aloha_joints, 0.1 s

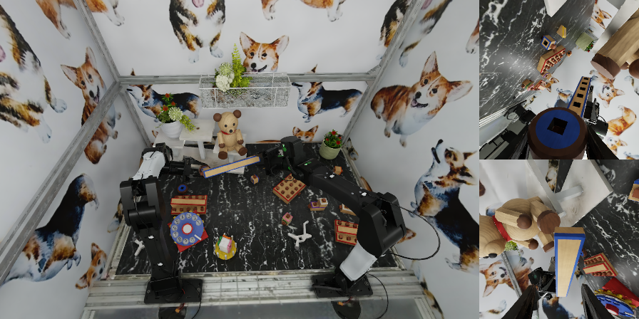R joints 27 97 78 -11 -20 95, 422 -20 241, 56 67 -48, -51 -17 -84, 48. L joints 9 118 96 -69 69 -38, 413 211 192, 15 -92 -37, 65 -19 73, 51. Camera -130 71 884, 65 -2 -76, -3 -100 0
[0.162, 2.053, 1.680, -1.196, 1.202, -0.665, 0.56, 0.471, 1.700, 1.361, -0.191, -0.346, 1.662, 0.52]

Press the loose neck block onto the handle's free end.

[0.159, 2.016, 1.667, -1.160, 1.221, -0.674, 0.11, 0.470, 1.703, 1.367, -0.191, -0.334, 1.656, 0.52]
